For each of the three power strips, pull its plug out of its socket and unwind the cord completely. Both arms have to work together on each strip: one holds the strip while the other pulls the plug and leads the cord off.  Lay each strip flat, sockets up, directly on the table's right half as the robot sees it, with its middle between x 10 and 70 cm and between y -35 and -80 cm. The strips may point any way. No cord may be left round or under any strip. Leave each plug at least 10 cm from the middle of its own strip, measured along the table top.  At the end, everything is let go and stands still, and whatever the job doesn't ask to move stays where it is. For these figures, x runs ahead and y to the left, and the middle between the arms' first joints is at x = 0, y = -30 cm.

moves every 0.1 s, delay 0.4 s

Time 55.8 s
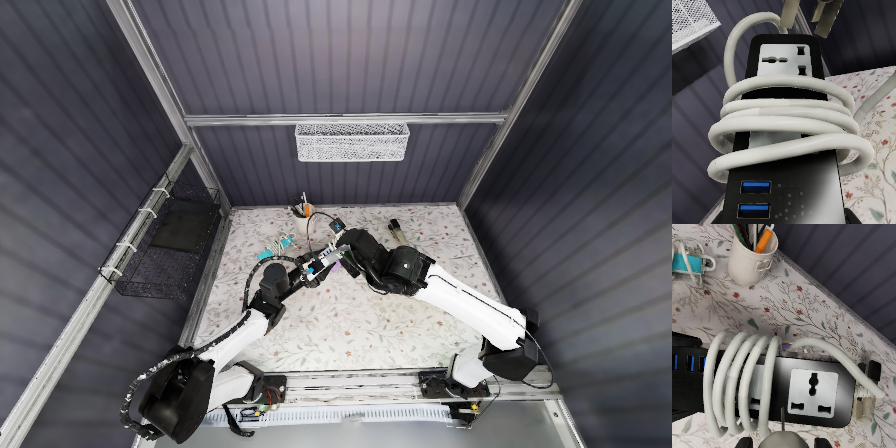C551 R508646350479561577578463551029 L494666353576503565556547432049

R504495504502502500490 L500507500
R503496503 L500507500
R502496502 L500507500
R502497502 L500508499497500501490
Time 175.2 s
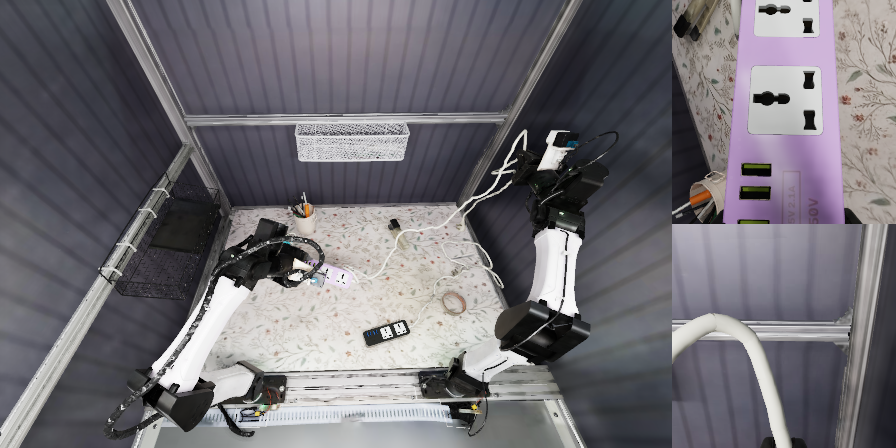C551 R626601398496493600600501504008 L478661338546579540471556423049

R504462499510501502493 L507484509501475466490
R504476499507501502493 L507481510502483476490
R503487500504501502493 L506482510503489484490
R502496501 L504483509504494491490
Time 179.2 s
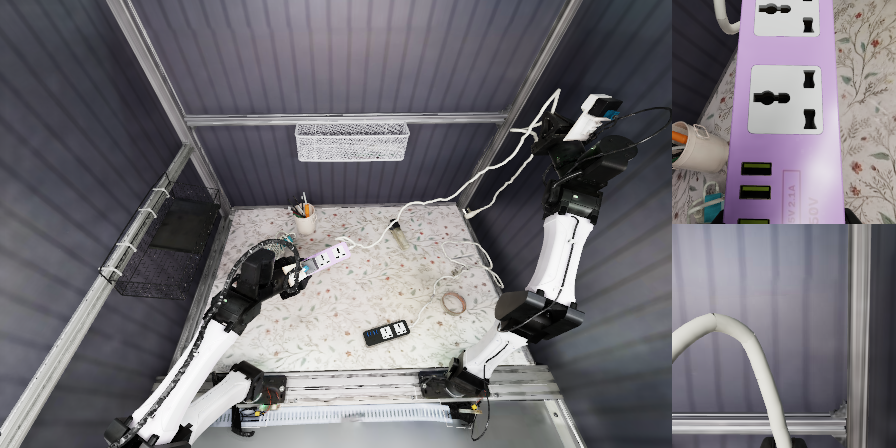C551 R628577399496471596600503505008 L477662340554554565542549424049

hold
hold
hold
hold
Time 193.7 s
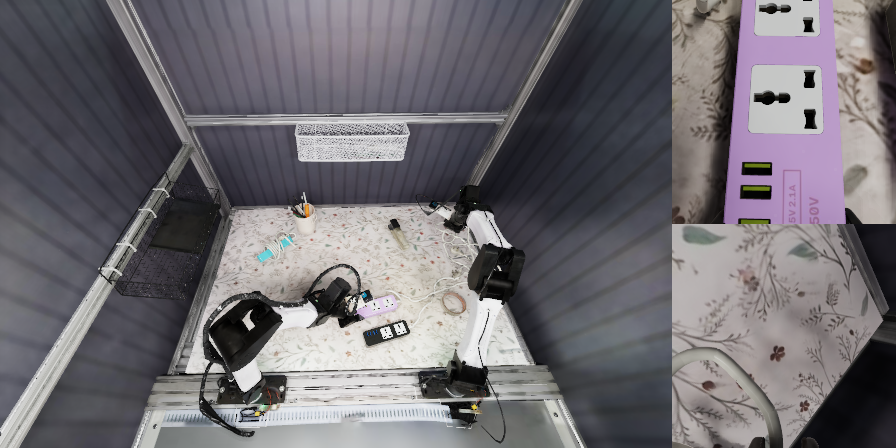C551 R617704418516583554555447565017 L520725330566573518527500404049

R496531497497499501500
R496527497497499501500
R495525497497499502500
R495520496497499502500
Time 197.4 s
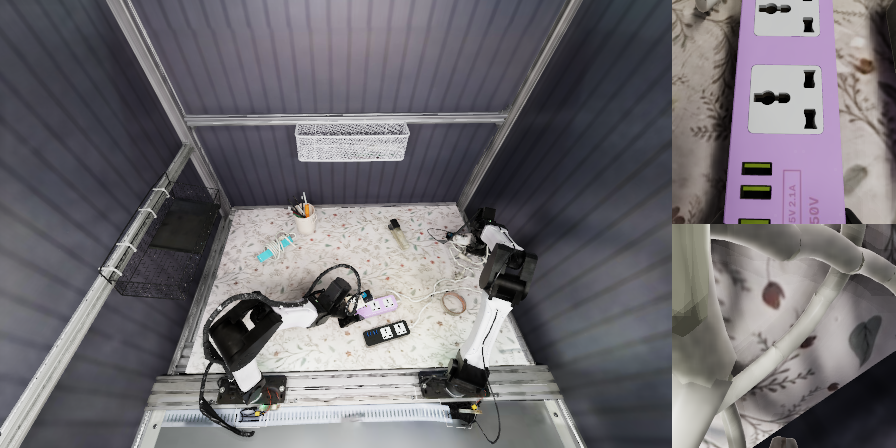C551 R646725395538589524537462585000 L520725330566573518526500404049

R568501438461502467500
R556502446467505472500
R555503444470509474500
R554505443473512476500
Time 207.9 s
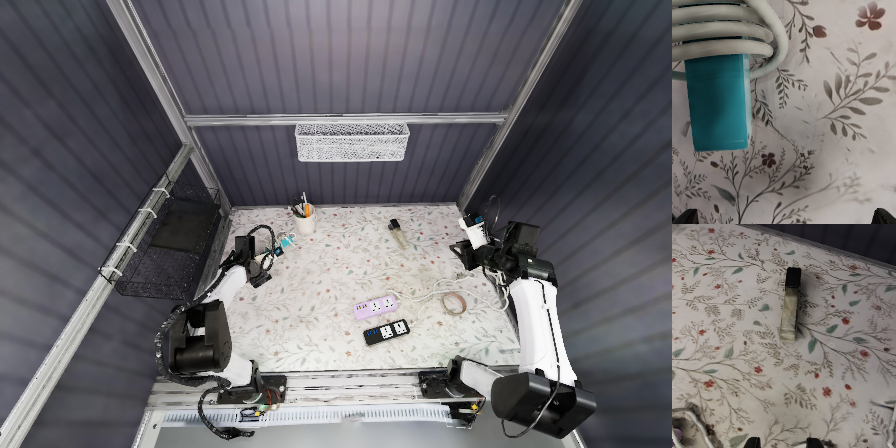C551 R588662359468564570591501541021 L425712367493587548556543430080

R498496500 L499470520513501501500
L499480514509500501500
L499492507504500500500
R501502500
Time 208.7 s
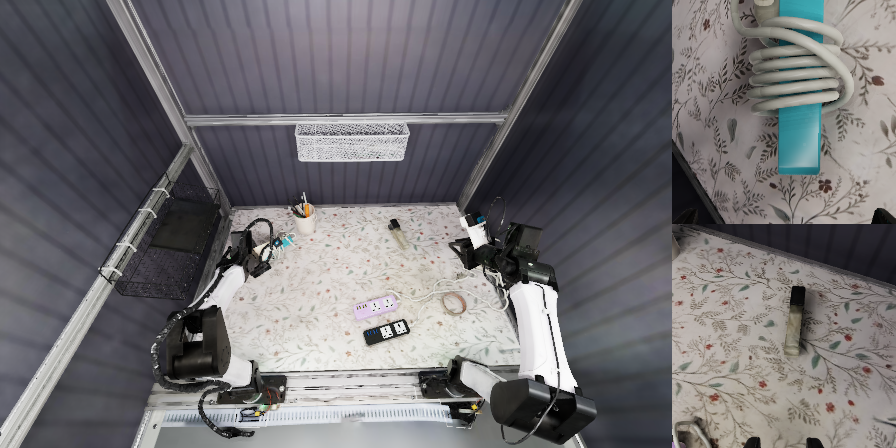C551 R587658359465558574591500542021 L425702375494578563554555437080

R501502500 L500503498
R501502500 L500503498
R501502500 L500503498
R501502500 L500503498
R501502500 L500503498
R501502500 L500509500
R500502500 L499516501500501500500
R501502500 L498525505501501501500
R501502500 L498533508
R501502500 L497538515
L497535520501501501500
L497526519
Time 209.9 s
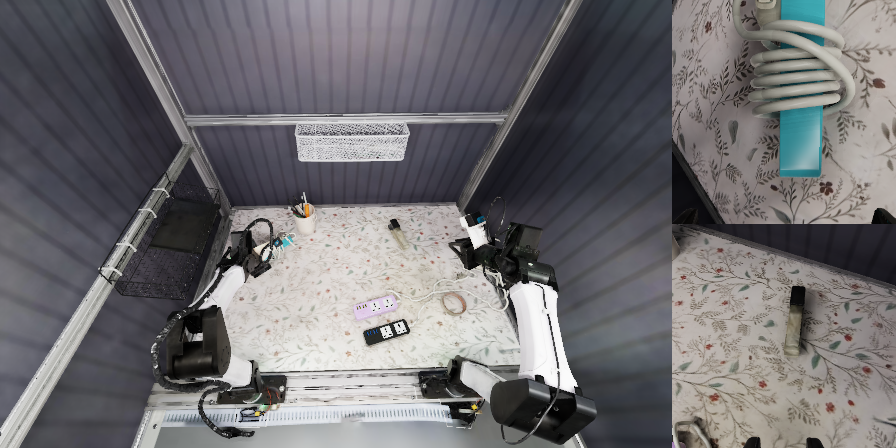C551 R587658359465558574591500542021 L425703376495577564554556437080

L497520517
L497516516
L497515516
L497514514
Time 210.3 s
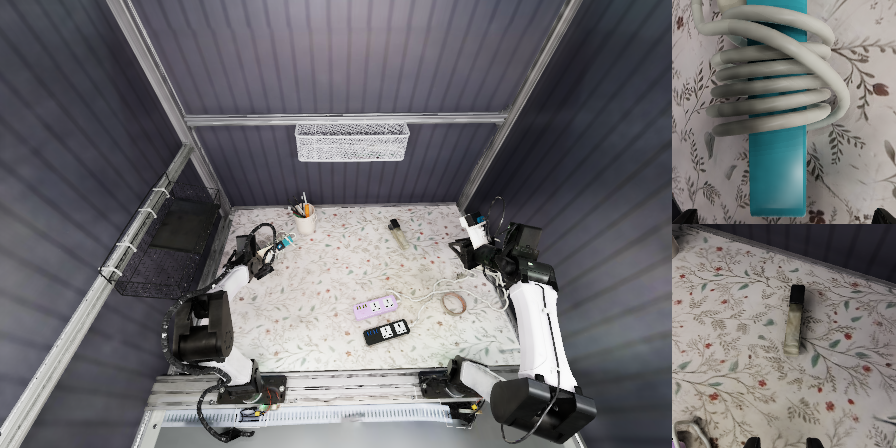C551 R587659359466559573591501542021 L425713379495578562553555435080

L497509514
L497505514
L497505514
L497507513
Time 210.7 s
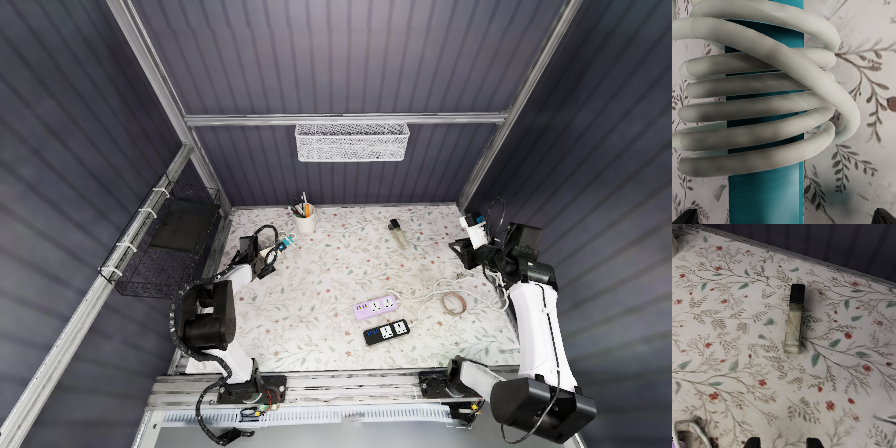C551 R587659359466559573591501542022 L425719382495578562553555435080

L498509512
L498507509
L498504507
L498502506
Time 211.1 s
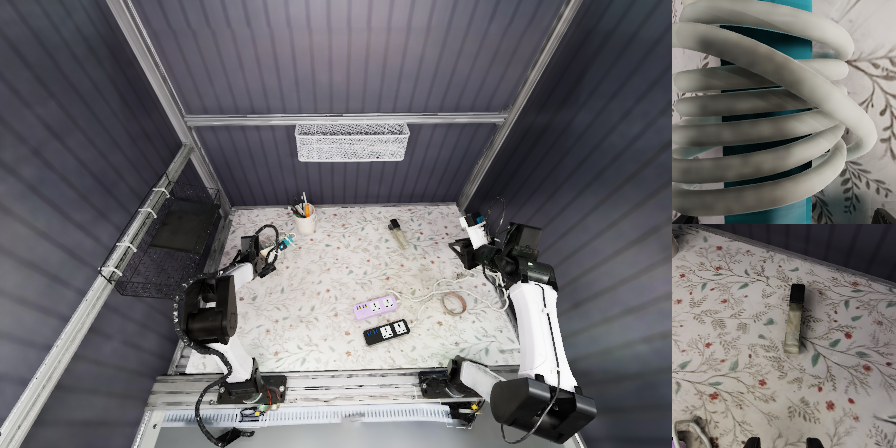C551 R587659359466559573591501542022 L425721385495577563553556436080

L498502506501500500460
L498502505501500500460
L498502504501500500460
L498502502500500500460
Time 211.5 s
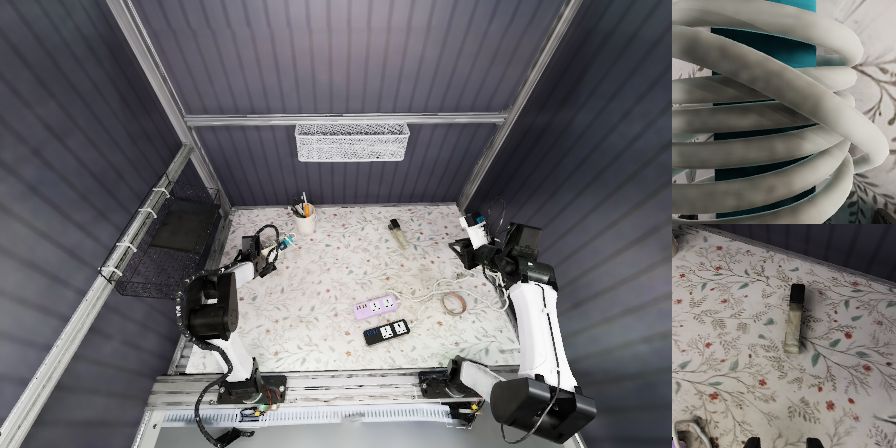C551 R587659359466559573591501542022 L425722386495577563553556436080

L499502501500500500469
L499502500500500500471
L500502500500500500471
L500502499500500500471
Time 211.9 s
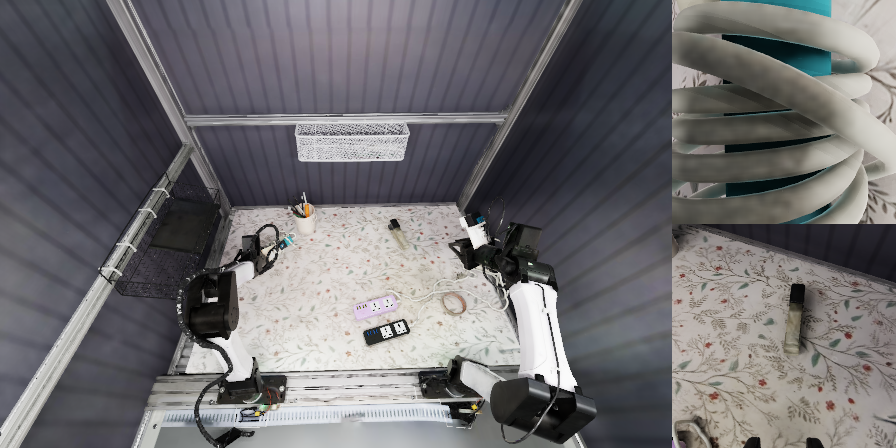C551 R587659359466559573591501542022 L424722387495577564553556436031

L500502499
L500502499
L500502499
L500501499
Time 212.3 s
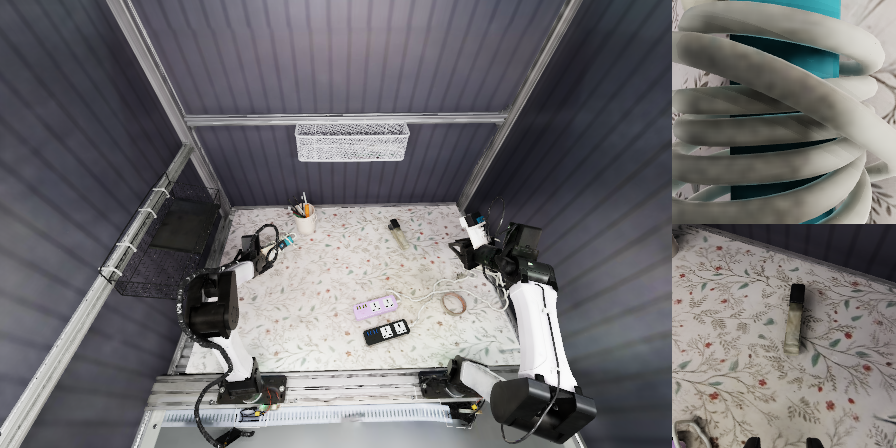C551 R587659359466559573591501542022 L424722388495577564553557437030

L500501498
L500501498
L500502498
L500501498
L500501498
L500501498
L500502498
L500501498
L500501498
L511497490499495500490
L522492481499490500490
L521491479499489500490
L527490474498487500490
L528488473499485500490
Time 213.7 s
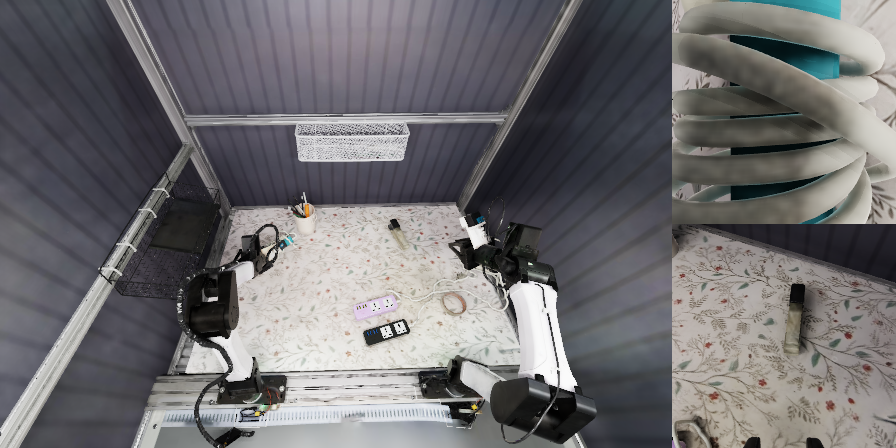C551 R587659359466559573591501542022 L424722388495576565553557437030

L531488470500482500490
L524488476500485499490
L519489479501485499490
L513491482502485499490
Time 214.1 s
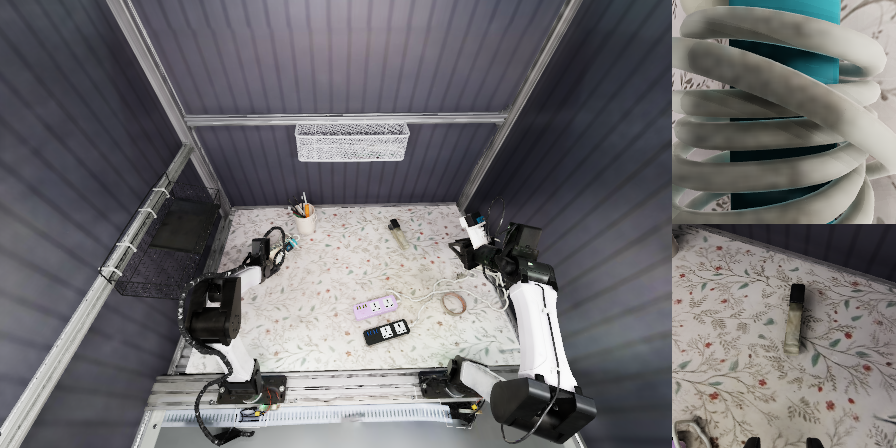C551 R587659359466559573591501542022 L431722383488577563558557442030

L513491481502485500490
L513492482502488500490
L511492485502489500490
L506492487502491500490
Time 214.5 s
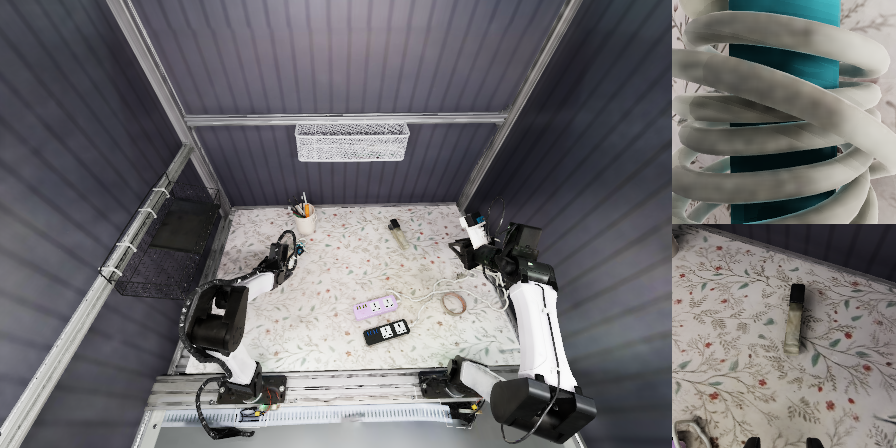C551 R587659359466559573591501542022 L441722376482578560564556447030

L505494489501493500490
L504496490501494500490
L505497490501495500490
L504498491500496500490
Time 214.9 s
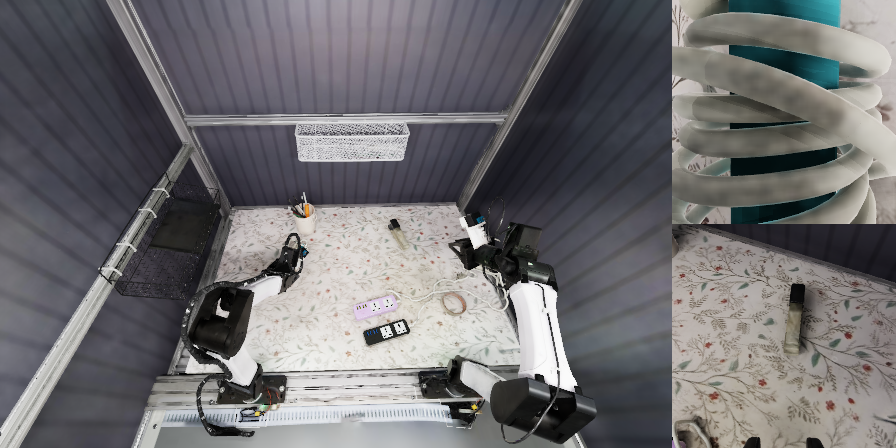C551 R587659359466559573591501542022 L445722372475577559569557454030

L503500493
L503502493
L502502494499499501526
L502502494499499501526
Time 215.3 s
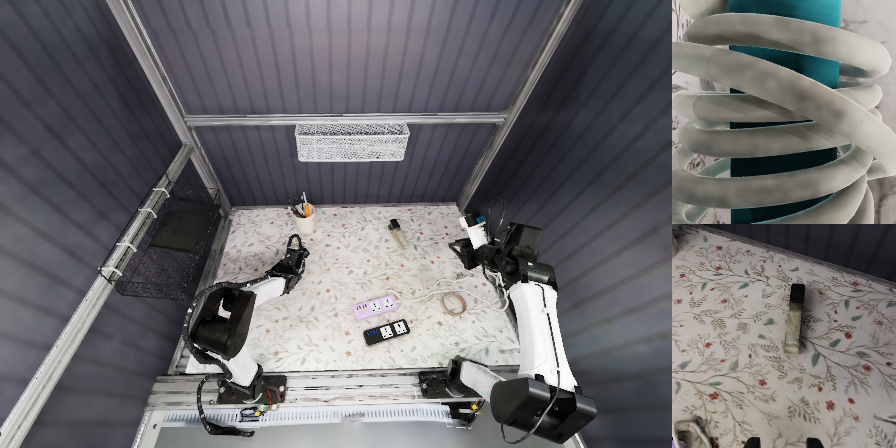C551 R587659359466559573591501542022 L446722370472576558571557459030

L502502494499500501523
L502501495
L502500497
L502498498
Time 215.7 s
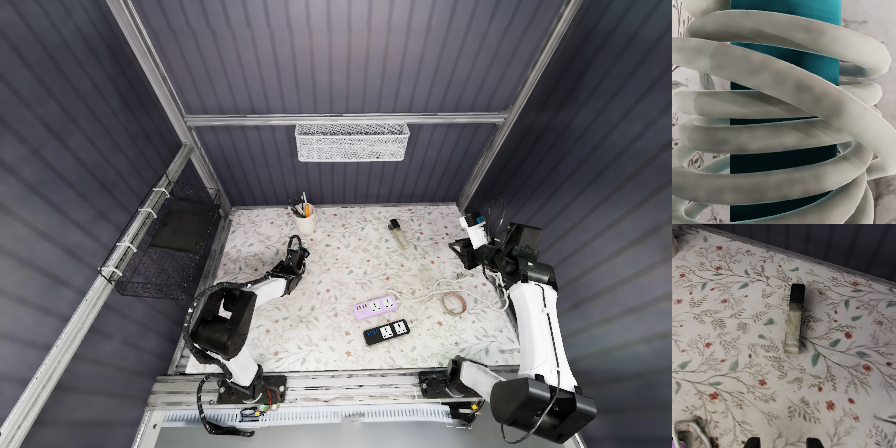C551 R587659359466559573591501542022 L446722370472576558572557460043

L501498499
L499498499
L499498499
L499498500
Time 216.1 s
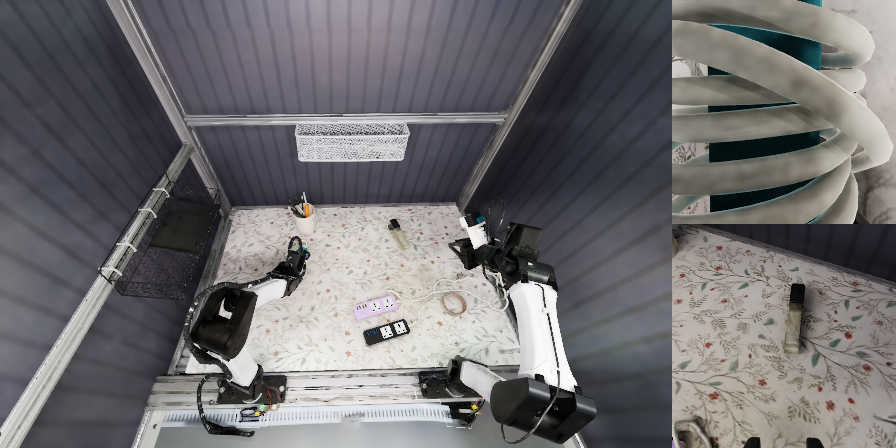C551 R587659359466559573591501542022 L447723369472577558571557459055

L499498500
L499498501
L500498501
L500498501
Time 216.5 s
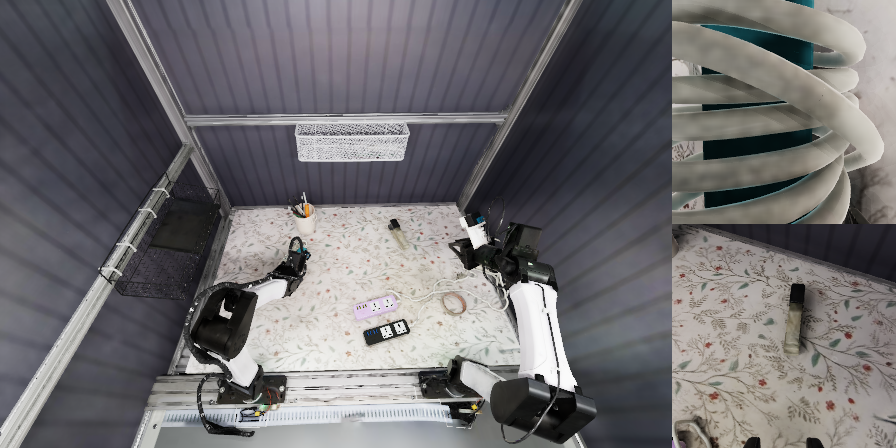C551 R587659359466559573591501542022 L447723369471577557571557459055

L500498501
L500498501
L500498501
L500498501
L500498501
L501497500505503497500
L501495499510507494500
L502494498516513491500
L505491502520517488500
L508487508524519487500
L512483512525520487500
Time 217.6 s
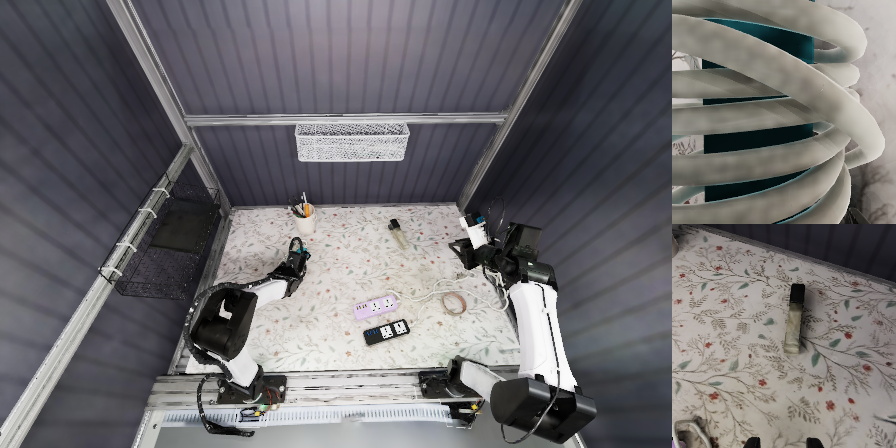C551 R587659359466559573591501542022 L447723368472576559571557460055

L514481512524520488500
L515481511523519489500
L514481511518515492500
L513483511514511495500
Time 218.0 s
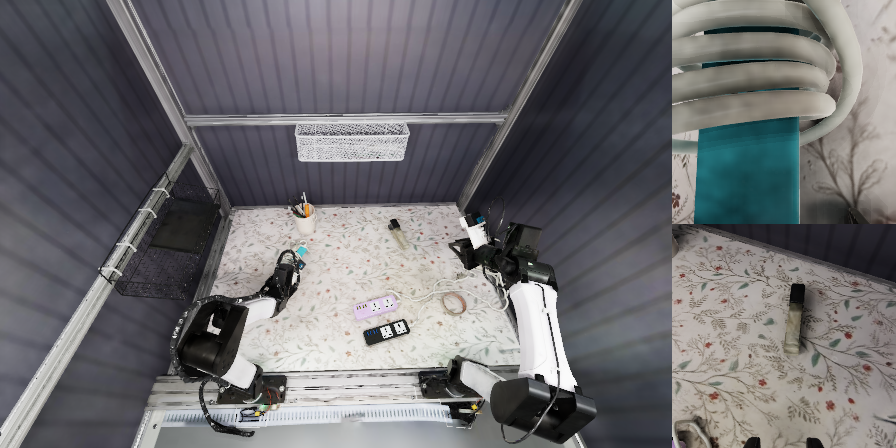C551 R587659359466559573591501542022 L445724364486569571572557460055

L511487509509508497500
L507494505505505498500
L505500501502504499500
L503501500501503499500
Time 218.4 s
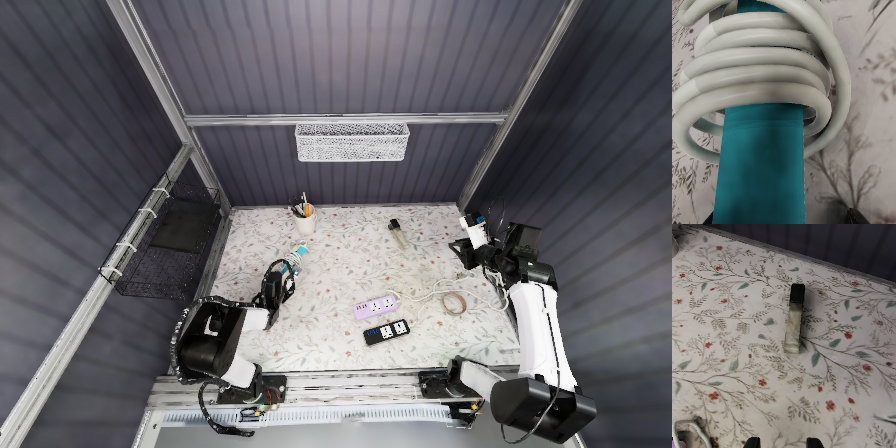C551 R587659359466559573591501542022 L446721365501556583572557460055

L502502500
L501503500
L501502500
hold
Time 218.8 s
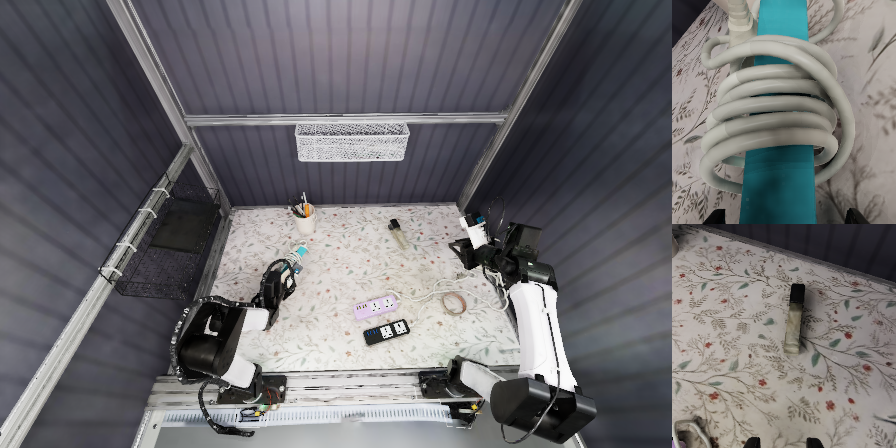C551 R587659359466559573591501542022 L448718366505552586572558461055

hold
hold
L499501502500499501500
L498502504499499502500
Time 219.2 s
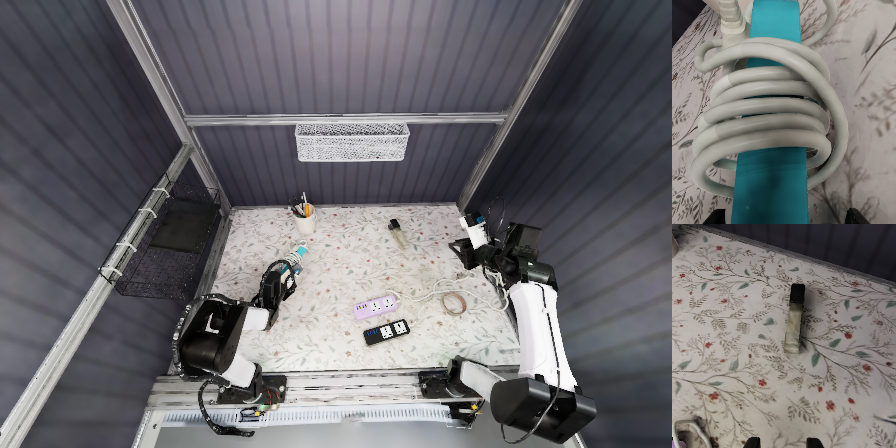C551 R587659359466559573591501542022 L449719366507551586571557460055

L497503507499499503500
L496501510499498504500
L497498510500498503500
L496496512500498503500
L496498511499497503500
L496499509499497503460
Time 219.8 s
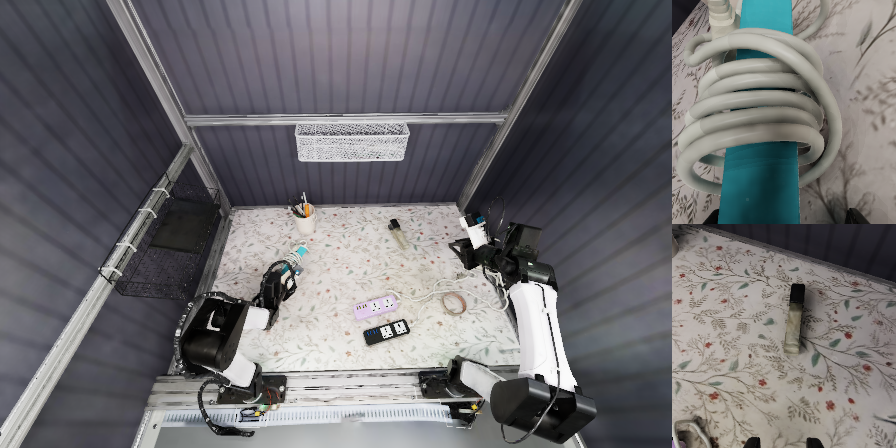C551 R587659359466559573591501542022 L449720366507553585570557458055

L496499506499498502460
L497499504499498502464
L498500503499499501470
L498500503499499501470
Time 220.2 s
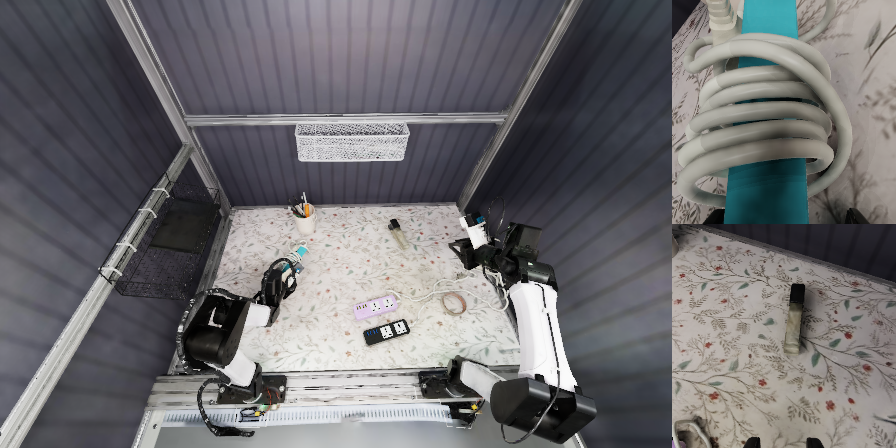C551 R587659359466559573591501542022 L449720368505553585570559459046

L499500503499499501470
L499500502
hold
hold
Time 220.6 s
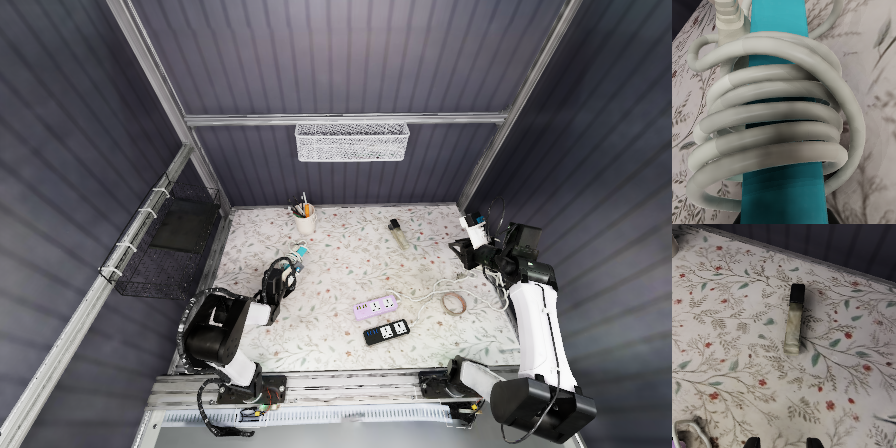C551 R587659359466559573591501542022 L448720369504553585569559459031

hold
R499500500 L509488496
R498500499 L518476491501500502490
R494499499500499500500 L529461485504501505490
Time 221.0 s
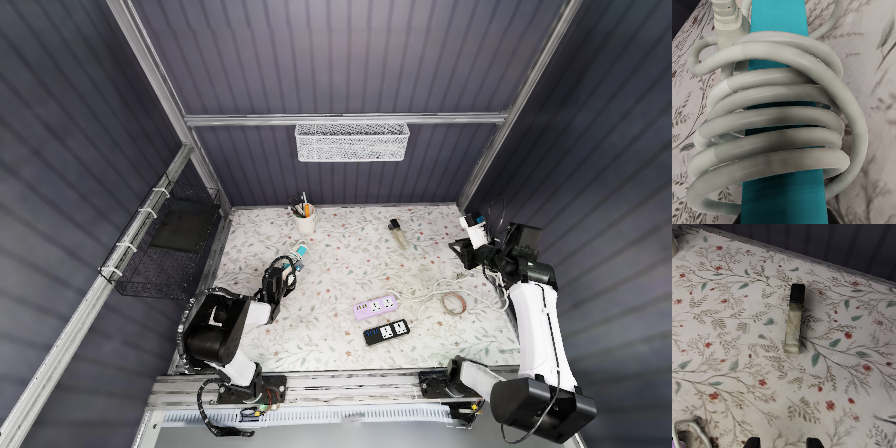C551 R587659359466559573591501542022 L448720370504554584569559459031

R491499498 L538447483509504506490
R480497496498498499500 L541436485518507511490
R473496494497498498500 L540430488525509516490
R467493492497498498500 L539428490531511522490
R467490491497499498500 L537428489535513526490
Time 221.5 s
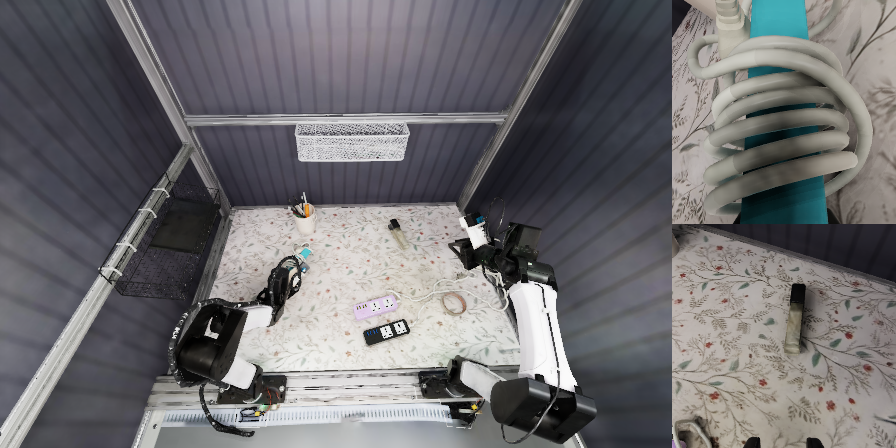C551 R586659359465559573590501543022 L454717365502556583564562456031

R465486491497500497500 L536426489538514527490
R464484492497501497500 L535423487539514526490
R456483491496500496500 L533422488538514523490
R450486490495500496500 L532422488537513520490
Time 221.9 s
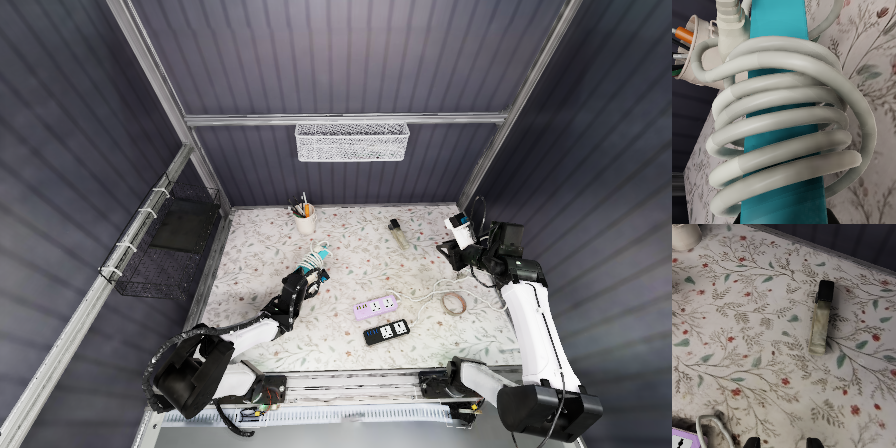C551 R576661358461563568587501549022 L470702359507543590542581459031

R440488490493500495500 L527429488533512516490
R436490490491501494500 L524435488530511513490
R440491492491502494500 L517446490524509508490
R447491493492503495500 L514453491520507503490
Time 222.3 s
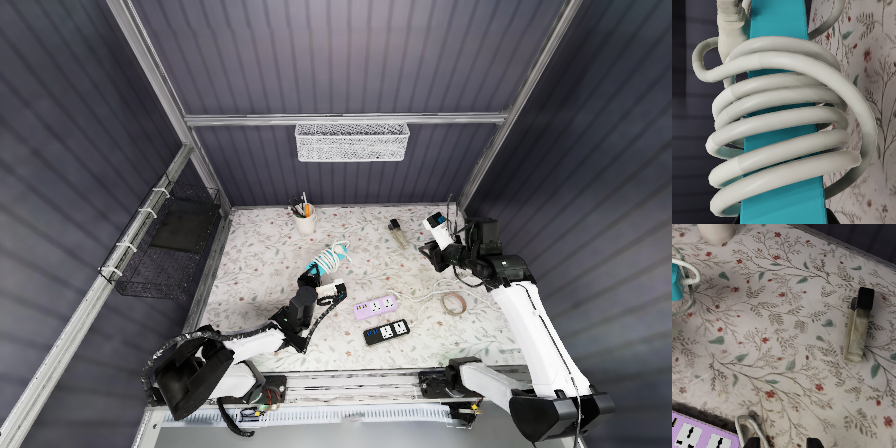C551 R559657355458566562583500556022 L483689355517520597506598479031

R459493494493505495500 L511460493516506498490
R464493495494504495500 L509464493513505494490
R481495497496505497500 L507467495511505492490
R496497499498505498500 L506470495509504491490
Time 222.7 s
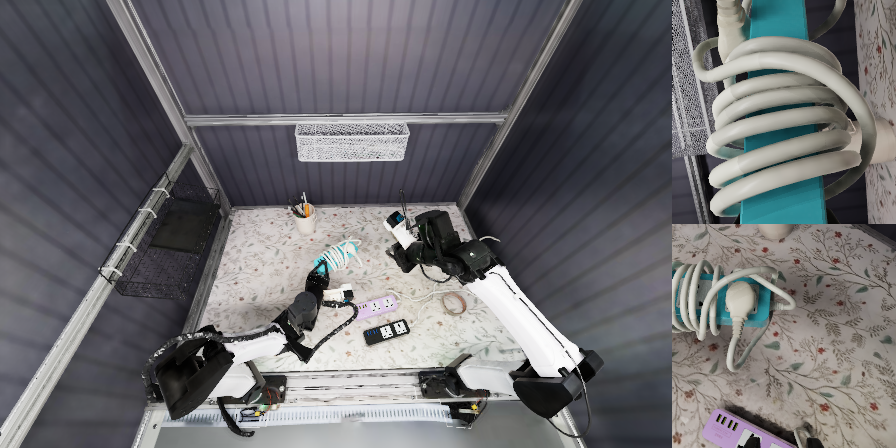C551 R534654350456573552577501564022 L489679353524505597484599499031

R506498500499505498500 L506471495508504491490
R505496501501504499500 L505472495508504490490
R504494502501503500500 L505472495508504490490
R503494503502503500500 L504473496508504490490
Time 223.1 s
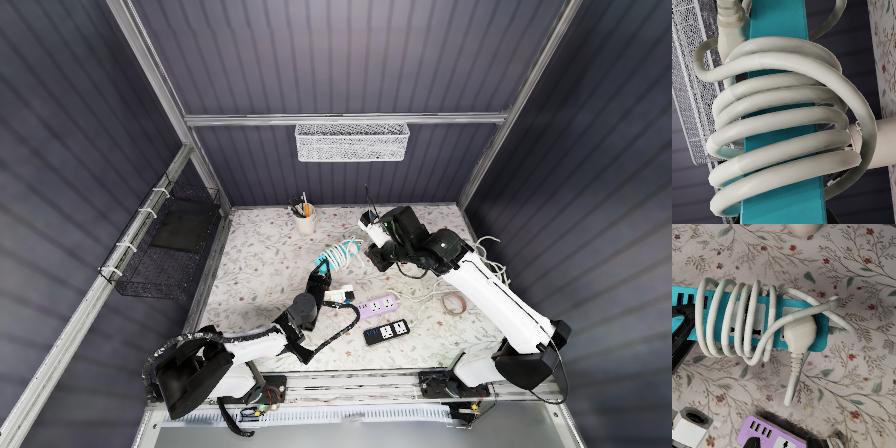C551 R521653348458578547576502565022 L490677352526501597479598504031

R503494503502503501500 L502476497507503491490
R501496502 L501480498505501493490
R501497501 L499486498503500495490
R500497500 L499492499502500497490
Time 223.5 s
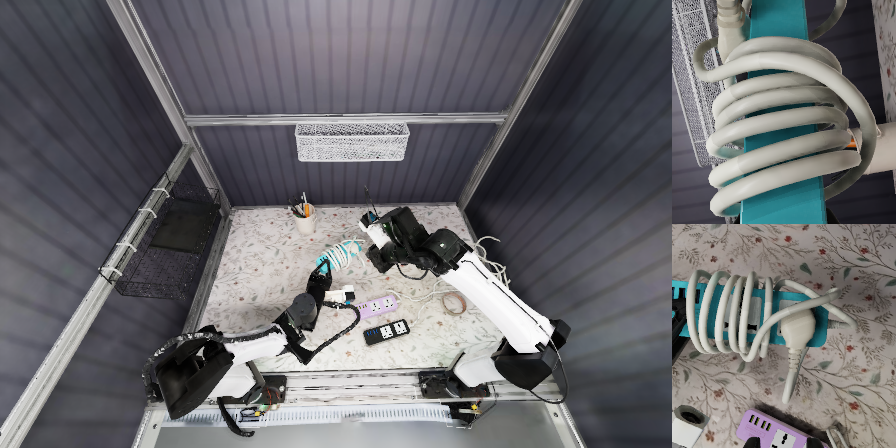C551 R522654348460579547577501563022 L492675352527499596480598506031

R499497500 L499498501
R499497500
R500497500 L500503501
R500497500 L500504501
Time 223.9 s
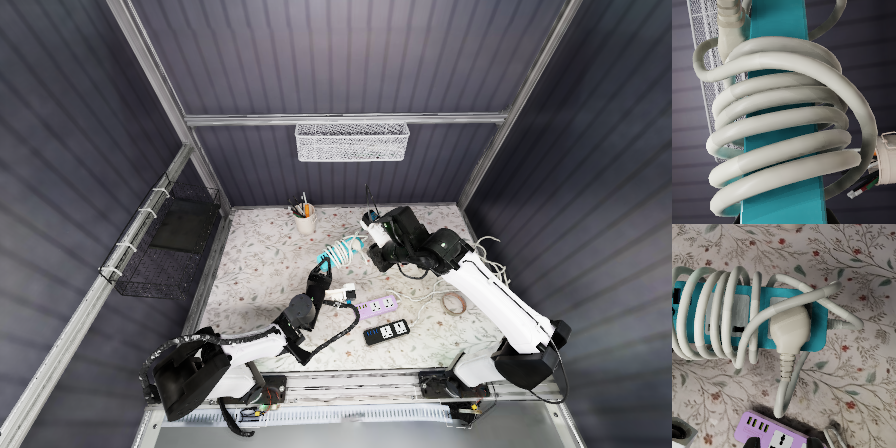C551 R522653348462579548579501562022 L492670351529492595487598512031

R499497500 L500504501
R499497500 L500504501
R500497500 L500504501
R500498500 L500504501
R500498500 L500504501
L500504501
L500503501
L500503501
L500503501
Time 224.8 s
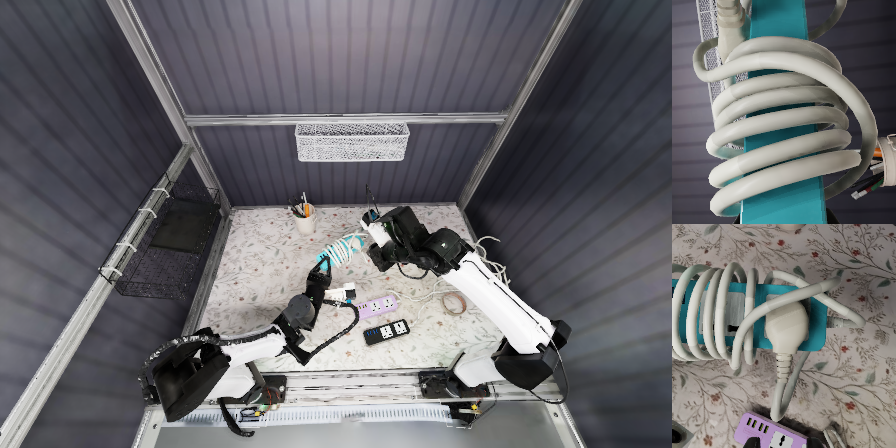C551 R522653349461578549579501561022 L492669351529491595488598513031

L500502500
hold
hold
hold
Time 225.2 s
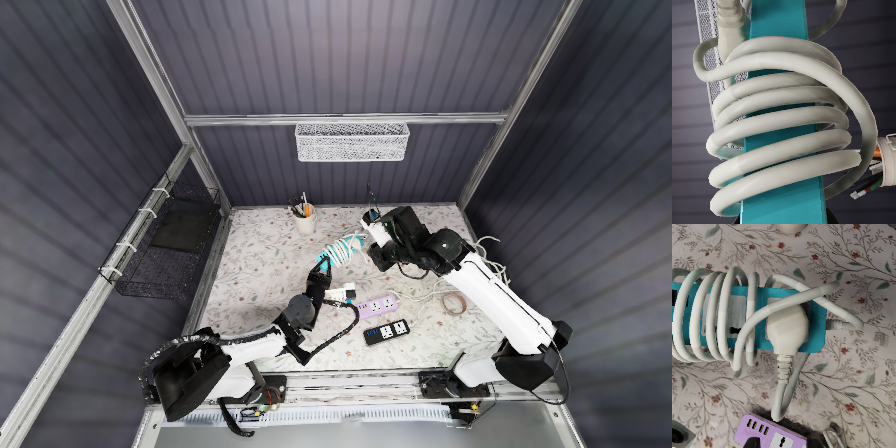C551 R522652349461578549579501561022 L492669351529491595488598513031

hold
hold
R497508504500501499500
R495515509500503500500
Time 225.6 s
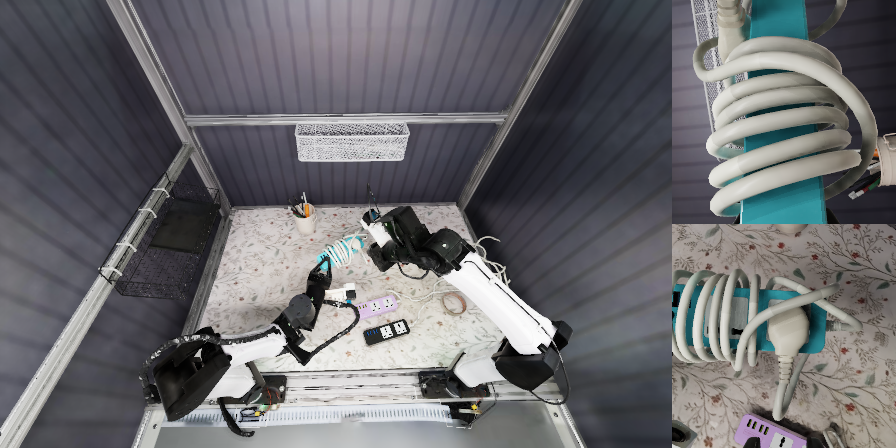C551 R522652349461578549579501561022 L492670351529492595487598512031

R492524514499504500500
R491531517499506499500
R492525515499505499500
R491525516499504499500
R490526516498503498500
R491527515498503498500
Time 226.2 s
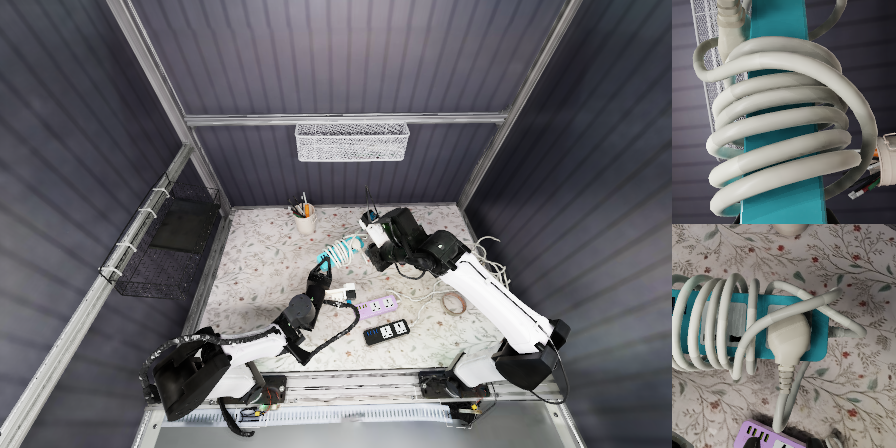C551 R521655350461577550580501561022 L492670351529492595487598512030

R492527513498503498500
R494526512498502498500
R494523511498502498500
R494522510497502497500
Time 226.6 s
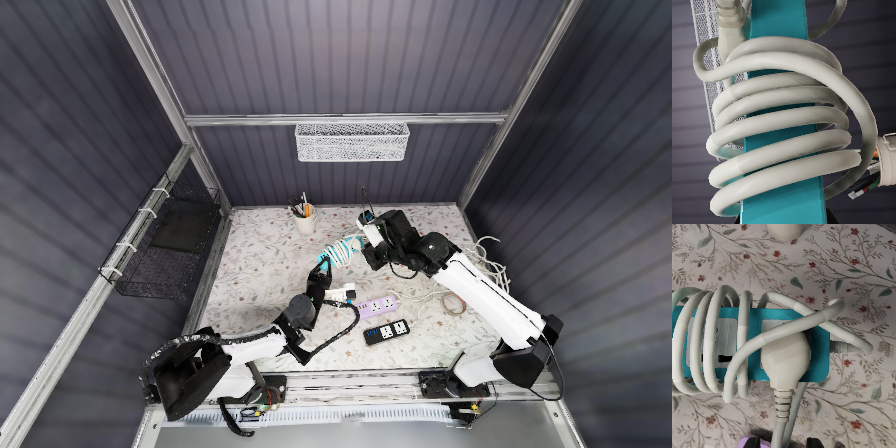C551 R519658353461576552581501559022 L492670351529492595487598512030

R495523509497502497500
R496523509497502497500
R496523508497502497500
R497522507497502497500
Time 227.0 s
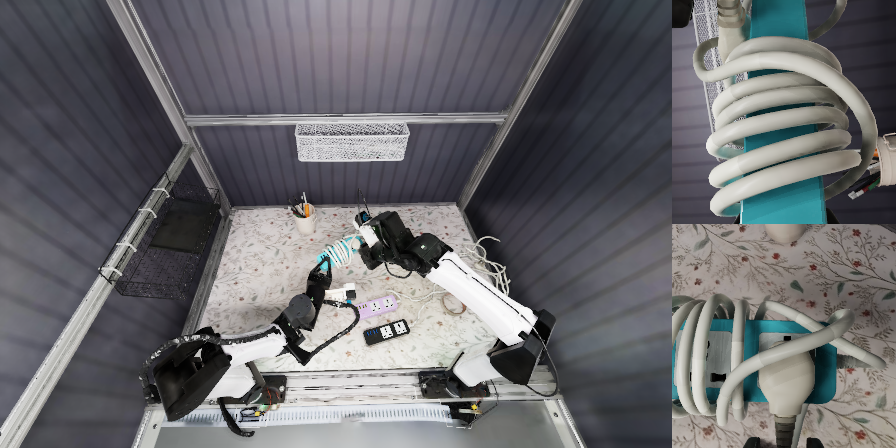C551 R517661356461576552581501559022 L492670351529492595487598512030

R499521506497502497500
R500520505497502497500
R500518504497502497500
R500518504497502497500
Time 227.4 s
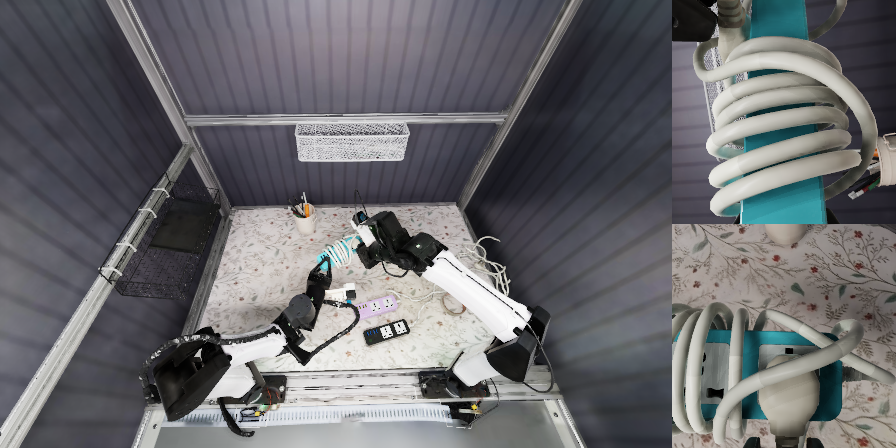C551 R516663357461576553581501559022 L492670351529492595487598512030

R501518503497502497500
R501516503497501497500
R501510502498501498500
R501503501
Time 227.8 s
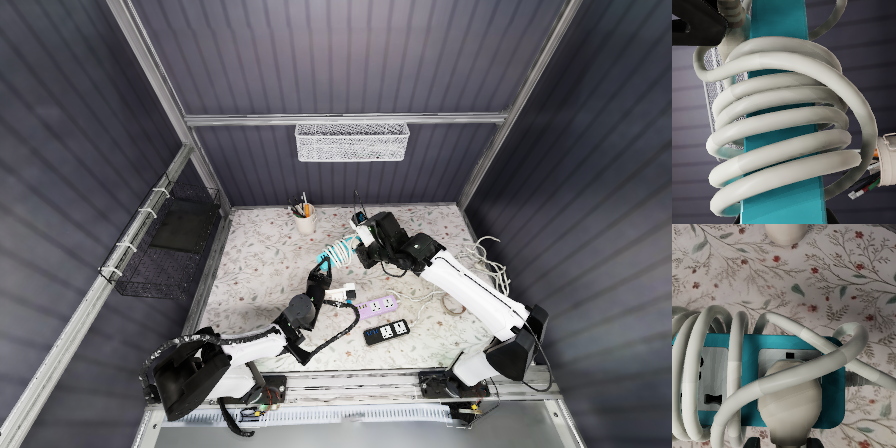C551 R515664358461576553581501558022 L492670351529492595487598512030

hold
hold
R501500500500500500478
R500500500500500500478
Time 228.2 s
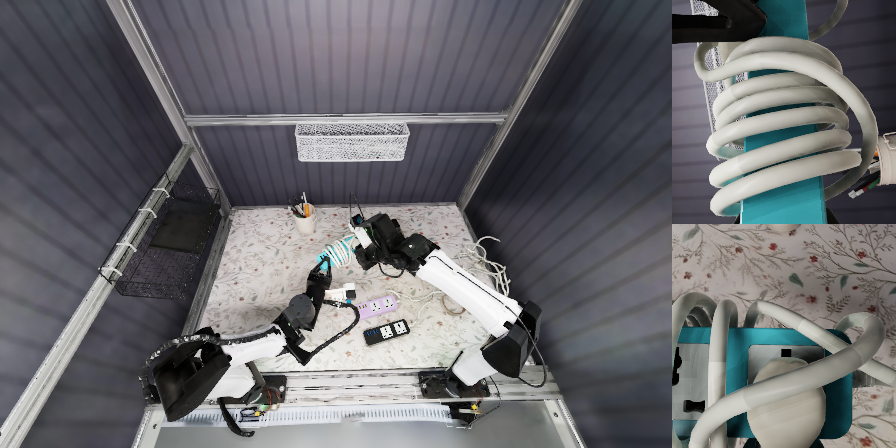C551 R515668358463578551582501558022 L492670351529492595487598512030

R500499500500500500487
R500499500500500500487
R500499500500500500487
hold
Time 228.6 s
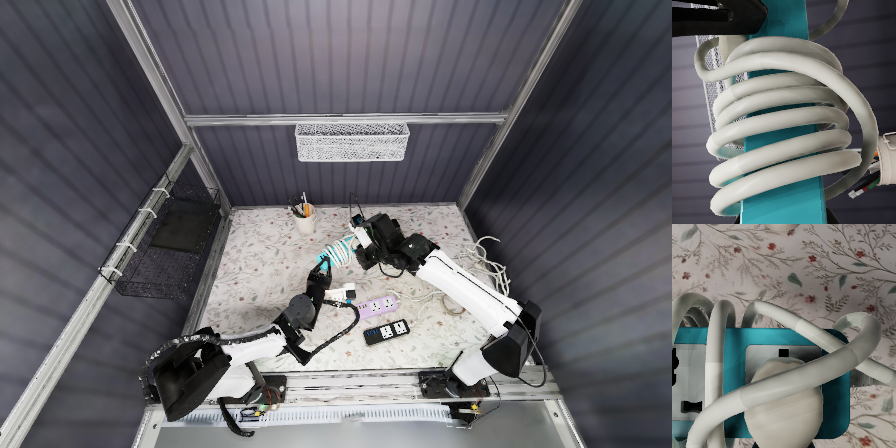C551 R515668358464578551582501557014 L492670351529492595487598512030

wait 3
R501497499
R501494499
R502490498502500501490
R503486497505500502490
R503482497510501503490
R504477496514501503490
R505473498518502502490
R503469500521502502490
R502468501524502500490 L497503502
R501467502525503499490 L497505502498497500490
R501466503526502498490 L496506503497497501490
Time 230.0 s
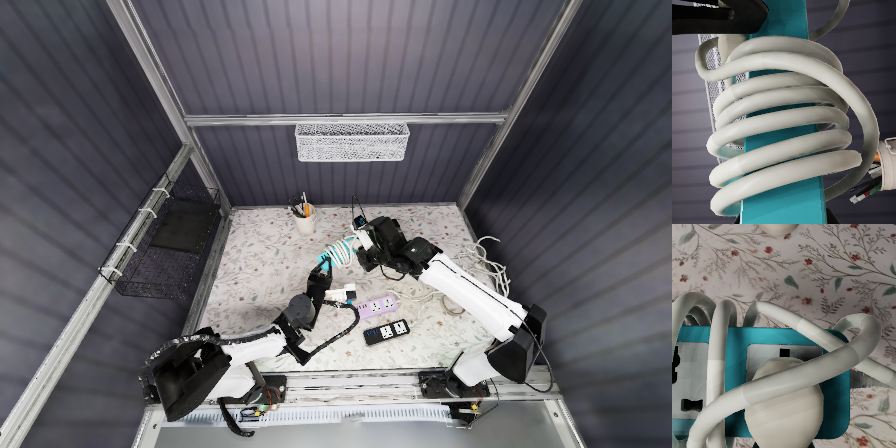C551 R517668357464576555582499557014 L493669350531491595488598513030

R501466504525502497490 L496508503497497502490
R501466503520500502490 L496509503496497502490
R501466503516499506490 L497510504496497503490
R501465502511497513490 L497510503497497503490
